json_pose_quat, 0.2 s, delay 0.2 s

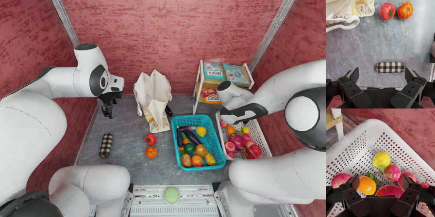R 386 -421 149, -5 -56 -82, -79 -48 38, 77. L 333 309 318, 1 -1 -100, -100 -2 -1, 85. Camera -115 71 870, 64 -2 -77, -1 -100 1
{"right": {"position": [0.386, -0.421, 0.149], "rotation": [0.277, 0.854, -0.428, 0.107], "gripper": 0.077}, "left": {"position": [0.333, 0.309, 0.318], "rotation": [0.002, -0.713, 0.701, -0.006], "gripper": 0.085}}

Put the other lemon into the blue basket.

{"right": {"position": [0.386, -0.458, 0.108], "rotation": [0.294, 0.853, -0.419, 0.103]}}
